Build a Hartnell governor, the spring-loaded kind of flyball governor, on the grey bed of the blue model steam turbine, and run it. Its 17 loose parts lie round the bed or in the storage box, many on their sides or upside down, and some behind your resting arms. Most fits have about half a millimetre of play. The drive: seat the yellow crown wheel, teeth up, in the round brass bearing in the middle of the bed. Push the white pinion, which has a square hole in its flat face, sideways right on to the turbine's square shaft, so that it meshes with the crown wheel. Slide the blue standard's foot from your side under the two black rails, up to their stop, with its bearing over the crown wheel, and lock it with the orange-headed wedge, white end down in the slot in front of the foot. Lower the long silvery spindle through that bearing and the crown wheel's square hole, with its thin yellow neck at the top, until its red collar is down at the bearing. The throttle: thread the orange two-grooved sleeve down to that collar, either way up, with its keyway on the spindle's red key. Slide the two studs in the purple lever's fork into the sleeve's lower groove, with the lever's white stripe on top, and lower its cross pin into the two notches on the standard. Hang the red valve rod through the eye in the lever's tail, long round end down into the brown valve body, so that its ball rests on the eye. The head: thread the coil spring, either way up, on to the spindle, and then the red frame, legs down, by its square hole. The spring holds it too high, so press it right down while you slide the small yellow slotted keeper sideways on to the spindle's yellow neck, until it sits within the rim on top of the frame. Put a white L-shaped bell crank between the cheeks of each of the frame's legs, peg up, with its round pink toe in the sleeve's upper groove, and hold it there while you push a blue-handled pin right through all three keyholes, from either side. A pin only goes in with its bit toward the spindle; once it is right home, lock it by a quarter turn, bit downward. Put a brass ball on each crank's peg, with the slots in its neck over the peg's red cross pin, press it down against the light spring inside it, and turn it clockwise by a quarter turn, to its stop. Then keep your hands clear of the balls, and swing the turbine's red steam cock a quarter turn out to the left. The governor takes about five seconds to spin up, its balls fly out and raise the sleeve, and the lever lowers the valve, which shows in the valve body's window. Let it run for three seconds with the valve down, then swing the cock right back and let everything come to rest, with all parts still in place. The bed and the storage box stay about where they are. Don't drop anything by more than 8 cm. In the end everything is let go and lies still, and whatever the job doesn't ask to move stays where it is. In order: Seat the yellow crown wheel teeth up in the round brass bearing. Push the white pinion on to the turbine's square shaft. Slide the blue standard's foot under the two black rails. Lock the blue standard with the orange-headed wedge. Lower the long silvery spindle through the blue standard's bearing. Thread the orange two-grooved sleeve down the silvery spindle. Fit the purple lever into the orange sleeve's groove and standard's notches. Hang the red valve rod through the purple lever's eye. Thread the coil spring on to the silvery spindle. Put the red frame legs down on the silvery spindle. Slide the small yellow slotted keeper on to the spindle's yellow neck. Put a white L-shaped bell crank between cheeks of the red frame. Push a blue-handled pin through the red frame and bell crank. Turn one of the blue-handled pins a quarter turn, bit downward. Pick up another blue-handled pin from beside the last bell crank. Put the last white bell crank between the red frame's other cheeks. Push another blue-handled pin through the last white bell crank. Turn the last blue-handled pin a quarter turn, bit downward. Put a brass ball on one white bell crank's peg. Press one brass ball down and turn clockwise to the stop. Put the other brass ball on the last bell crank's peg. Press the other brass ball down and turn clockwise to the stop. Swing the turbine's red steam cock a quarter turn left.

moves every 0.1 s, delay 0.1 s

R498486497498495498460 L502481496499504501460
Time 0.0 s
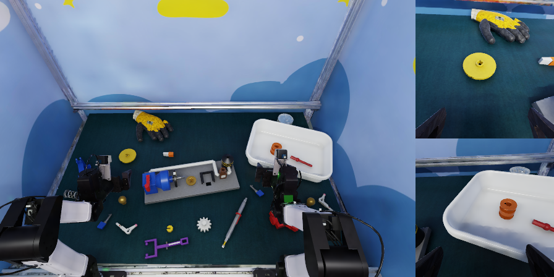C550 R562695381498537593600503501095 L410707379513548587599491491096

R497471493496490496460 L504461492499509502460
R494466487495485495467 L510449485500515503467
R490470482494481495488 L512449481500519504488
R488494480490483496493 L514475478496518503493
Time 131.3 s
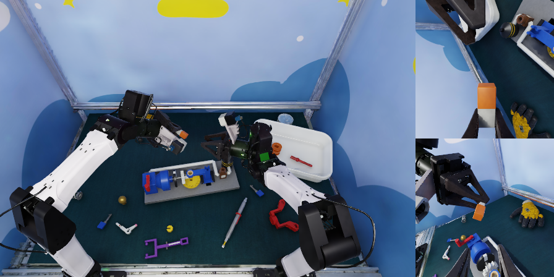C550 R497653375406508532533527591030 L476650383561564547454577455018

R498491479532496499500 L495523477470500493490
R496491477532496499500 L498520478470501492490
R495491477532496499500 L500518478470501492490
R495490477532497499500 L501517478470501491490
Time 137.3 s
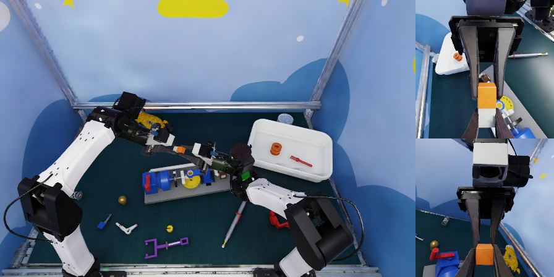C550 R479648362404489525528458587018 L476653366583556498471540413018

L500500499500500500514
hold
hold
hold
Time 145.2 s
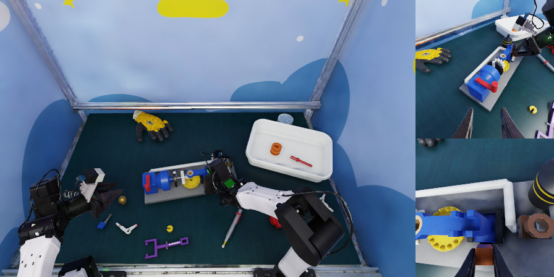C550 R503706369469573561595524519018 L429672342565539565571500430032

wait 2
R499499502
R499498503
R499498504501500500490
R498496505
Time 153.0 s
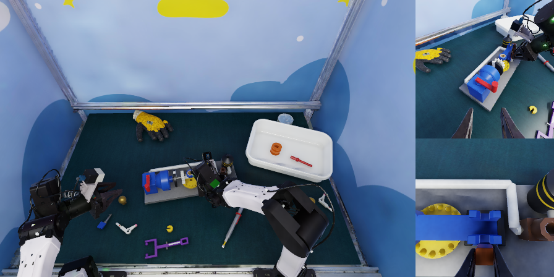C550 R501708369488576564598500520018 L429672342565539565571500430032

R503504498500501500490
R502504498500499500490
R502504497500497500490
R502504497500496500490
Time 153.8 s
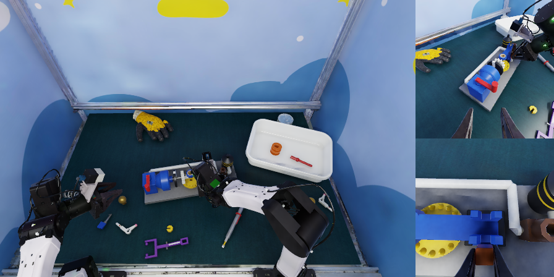C550 R501708369487576564598499521018 L429672342565539565571500430032

R501504497500499500490
R501504497500501500490
R501504497
R501504497
R501504497
R501504497
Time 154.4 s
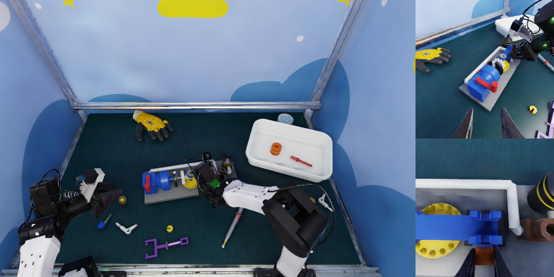C550 R501708369487576564598500520018 L429672342565539565571500430032

R501504497
R501504497
R501504497
R501504497
R502508495499500499490
R503511493498500498490
R504514492497500498490
R505517491497499497490
R505519490496499497490
R506521489495499496490
R507524488495499496490
R507526487494499496490
R507526487494499496490
R507526487494499496490
R507526487494499496490
R507526487494499496490
R507526487494499496490
R507526487494499496490
R507526487494499496490
R507526487494499496490
R507526485494499496490
R508526484494499496490
R508526483494499496490
R508526482494499496490
R508526482493499496490
R508526482493499495490
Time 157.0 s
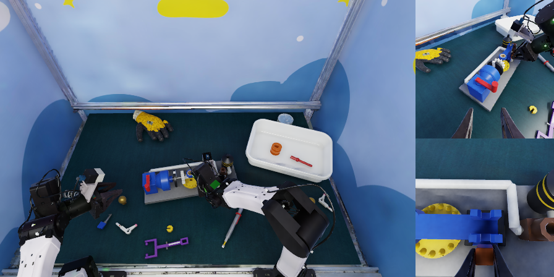C550 R501708369487575565598499520018 L429672342565539565571500430032

R508526482493499495490
R508525482493499496490
R509525483493499496490
R509525483493499495490
R508525483492499495490
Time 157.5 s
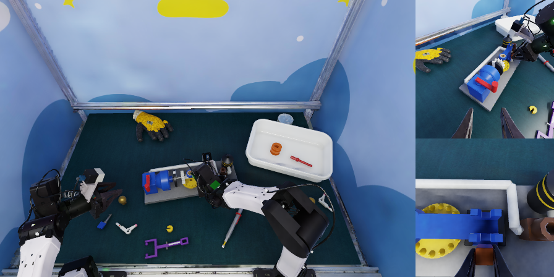C550 R501708369487575565598499520018 L429672342565539565571500430032

R508525482492499496490
R512529479491499494490
R514533476489499493490
R514534476489499492490
R516536474488499491490
R517538472487498491490
R519540471486499490490
R519540470486499490490
R520542469485498489490
R522544467484498488490
R523545466484498488490
R523545466484498488490
R523545467484499488490
R523544467484499488490
R523544467484499487490
R523545467484499488490
R522545467484498488490
R523545467484498488490
R522545466484498488490
R523543465484498488490
R524542464484499488490
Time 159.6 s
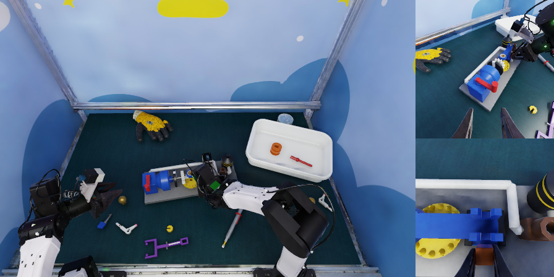C550 R501708369487574566598499520018 L429672342565539565571500430032

R525541464484499488490
R526540463483499487490
R526540463483499487490
R525540463483499487490
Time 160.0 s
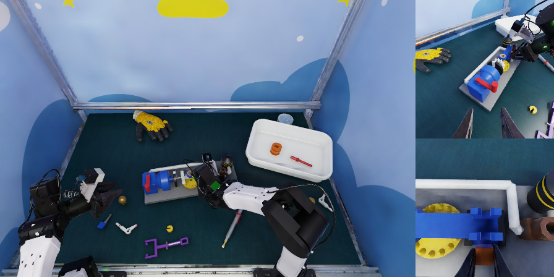C550 R501708369487574566598499520018 L429672342565539565571500430032

R525540464484499488490
R526539464484499488490
R526540464484499488490
R526540464483499487490
R526540464483499487490
R526540464483499487490
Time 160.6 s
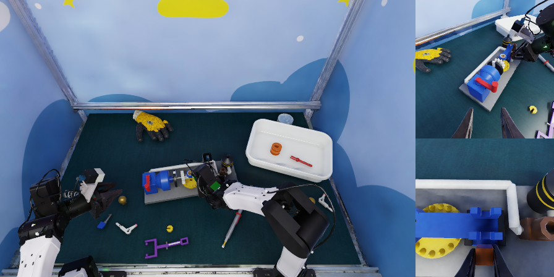C550 R501708369487574566598499520018 L429672342565539565571500430032

R525539464483499488490
R525537462483499488490
R525535460483498488490
R522529465486499489490
R520523471488500491490
R516518477491500493490
R512512484494500495490
R508508490496500497490
R503503496499500499490
R502503495
R502503495
R502503495
R502503495
R502503495
R502503495
R502503495
R502503495
R502503495
R503503495
R503503496
R504503496
R504503496
R504503496
R503503496
R504503497
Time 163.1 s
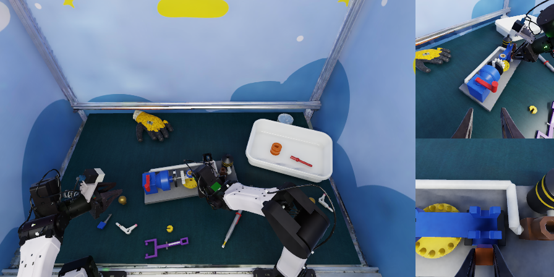C550 R501708369486573567598500520018 L429672342565539565571500430032

R503503497
R503502497
R503502497
R503502497
R503503497
R503503497
R502503498
R502502498
R502502498
R501501499500500500514
R499499500501500500514
R499499501501500500513
R494493506503500503500
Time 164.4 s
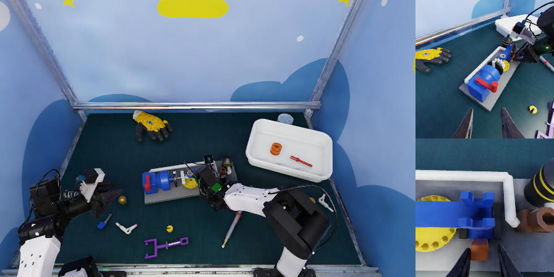C550 R503710367489576564598497520030 L429672342565539565571500430032

R493492507504500503500
R493492508504500504500
R492492508504500504500
R492492508504500504500
R492492508504500504500
R492492508504500504500
R493492507504500503500
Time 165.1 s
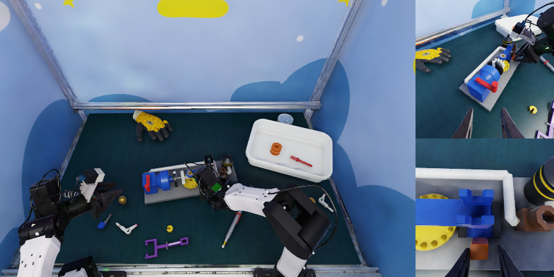C550 R503710367489576564598497520031 L429672342565539565571500430032

R494493506503500503500
R496495505
R497496503
R498498502
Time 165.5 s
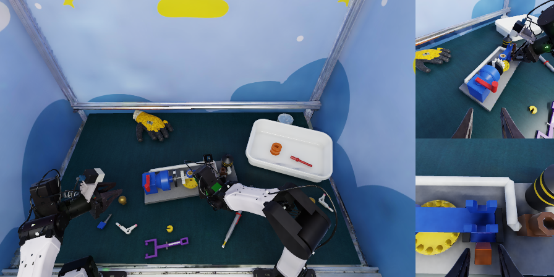C550 R502708368487574566598499520031 L429672342565539565571500430032

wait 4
R501500494
R502500490498500499500
R502500487
R503500486
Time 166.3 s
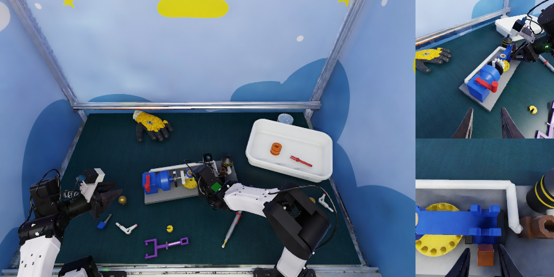C550 R501707368486573567598500520031 L429672342565539565571500430032

R505501485498501498500
R508503484497501498500
R509505483496501497500
R510506482496501497500
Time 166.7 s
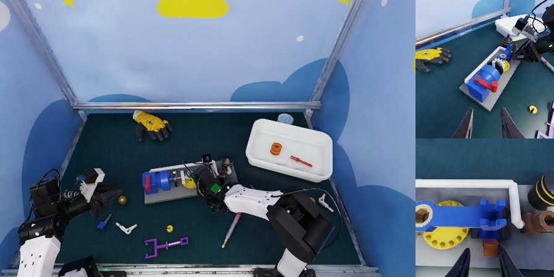C550 R500706366485573567598501521031 L429672342565539565571500430032

R509507484496501497500
R509508487497501497500
R509508490497501497500
R508507491498501497500
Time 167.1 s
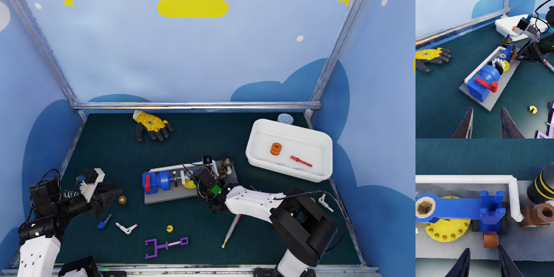C550 R500705364485574566598502521031 L429672342565539565571500430032

R508507491498501497500
R508507492498501497500
R507506493498501497500
R504503496
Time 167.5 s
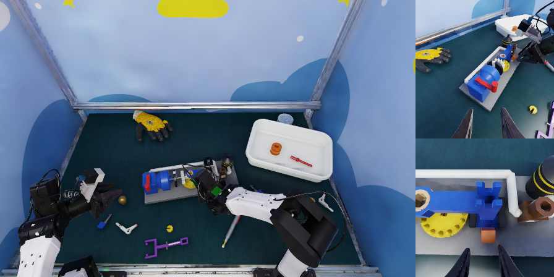C550 R502707363487575565598500520031 L429672342565539565571500430032

R502501498
hold
hold
hold
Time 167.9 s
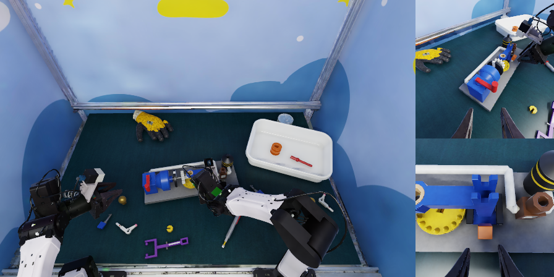C550 R502707362488576564598499519031 L429672342565539565571500430032

hold
R500503501500500500468
R500505501500500500468
R499506502500500500487
R498506504
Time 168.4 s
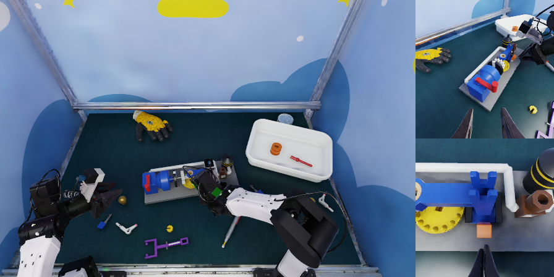C550 R503708362488576564598499519000 L429672342565539565571500430032

R497504507
R497505508
R497505510
R496506511
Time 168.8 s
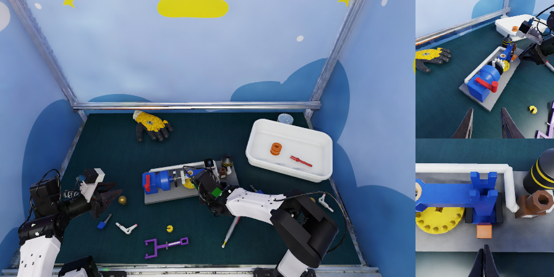C550 R503708362488576564598499519000 L429672342565539565571500430032

R495505512
R495503513
R494500512
R494499511
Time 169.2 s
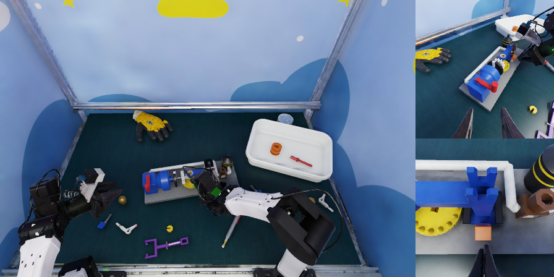C550 R503709363489576564598498519000 L429672342565539565571500430032

R494500510
R494500509
R494500509
R495500507
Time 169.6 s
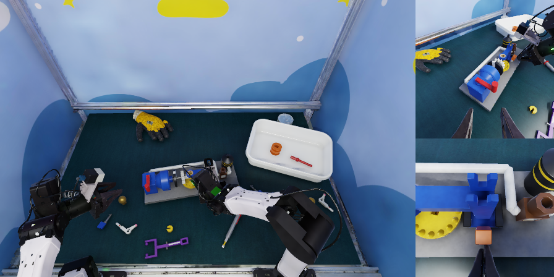C550 R503709364489576564598498519000 L429672342565539565571500430032

R496500504
R497499503
R497498503
R498498503
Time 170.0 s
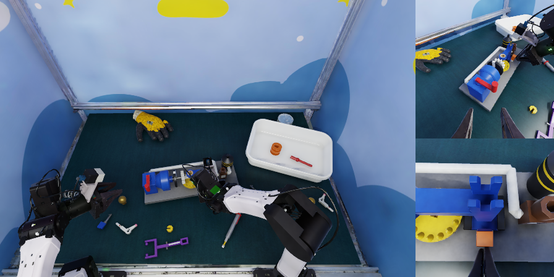C550 R502710364489576564598498520000 L429672342565539565571500430032

R498497503
R498497503
R498497503
R498497503
R498497503
R498497503
R498497503
R498497502
R499496498
R499496494
R501487487
R502479480
R506472474
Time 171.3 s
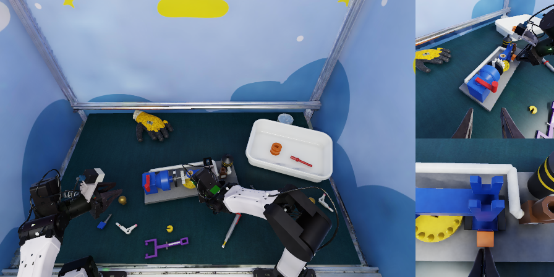C550 R502709364488576564598499520000 L429672342565539565571500430032

R510471468
R517485465496495490500
R521498465493490482500
R523507468492486477500
